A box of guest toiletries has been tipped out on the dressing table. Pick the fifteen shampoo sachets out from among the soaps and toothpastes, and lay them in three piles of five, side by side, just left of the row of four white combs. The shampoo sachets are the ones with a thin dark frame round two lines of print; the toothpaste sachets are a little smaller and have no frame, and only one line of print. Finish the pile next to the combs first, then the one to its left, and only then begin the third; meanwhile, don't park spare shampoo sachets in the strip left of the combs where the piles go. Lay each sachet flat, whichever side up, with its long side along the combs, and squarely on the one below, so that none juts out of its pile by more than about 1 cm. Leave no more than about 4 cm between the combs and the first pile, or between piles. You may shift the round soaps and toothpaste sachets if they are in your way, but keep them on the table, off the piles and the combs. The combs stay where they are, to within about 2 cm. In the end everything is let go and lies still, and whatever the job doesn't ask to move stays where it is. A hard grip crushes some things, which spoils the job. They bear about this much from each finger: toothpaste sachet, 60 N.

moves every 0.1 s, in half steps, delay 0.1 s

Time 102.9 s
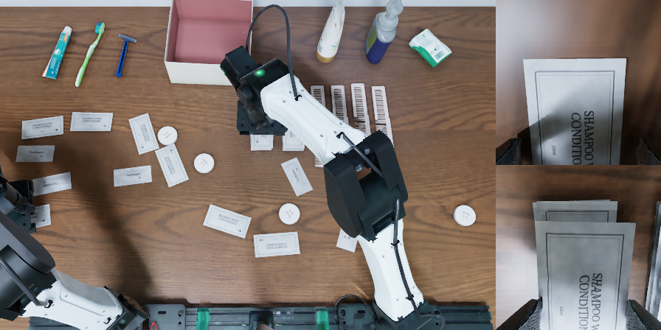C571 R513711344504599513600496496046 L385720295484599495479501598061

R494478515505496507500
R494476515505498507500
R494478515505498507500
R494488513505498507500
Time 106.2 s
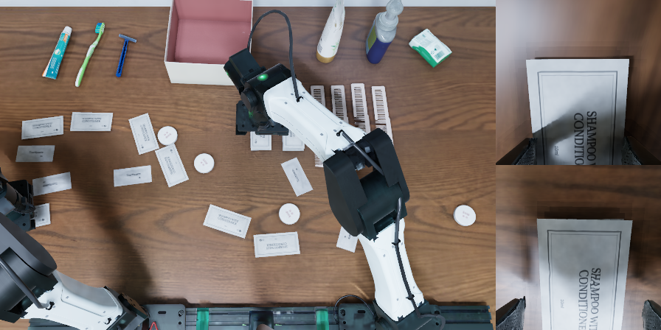C571 R512713346499599516600501498064 L385716296481598498479498598046

R496416489509478505500 L499422506503512504500
R496430476507464505500 L499418516503524504500
R498446454505454503500 L512418533507532507500
R498462440504448501500 L530424544509536507500
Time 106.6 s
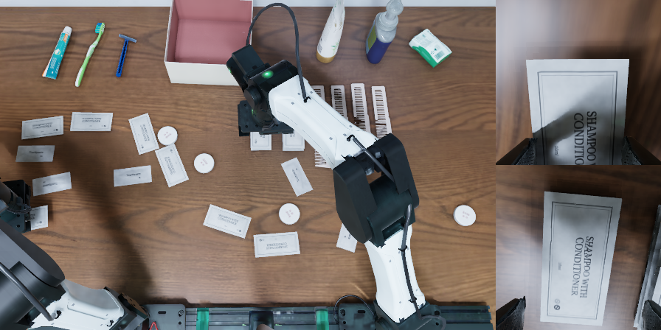C571 R514708341499599514599500511064 L388710293486599493485505599046

R497472434504446501500 L552442552509538507500
R494472430505444503500 L558454555511536506500
R490466431505442505500 L566462552511534506500
R490460431507442507500 L574470542509534505500
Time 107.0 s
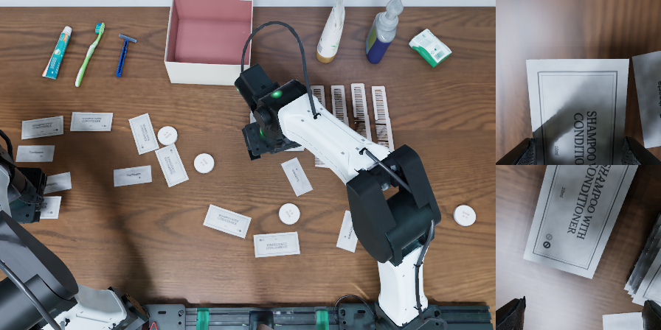C571 R517710330497599510594499535064 L398705300484599497505504600046

R489458433507442507500 L579478537507532503500
R488460431507442507500 L579480535506532501500
R489464433508442509500 L577480536508530501500
R490468431508442509500 L577478536509530503500
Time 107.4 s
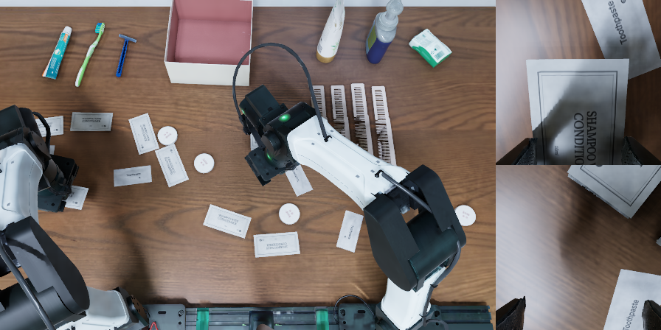C571 R518709319494599508580500559064 L411705306484599499524504597046

R490468431505442507500 L579478537509530503500
R488468431505442507500 L579478537510528500500
R488470431506442509500 L579480535508526501500
R490472431506442509500 L579480535508526501500
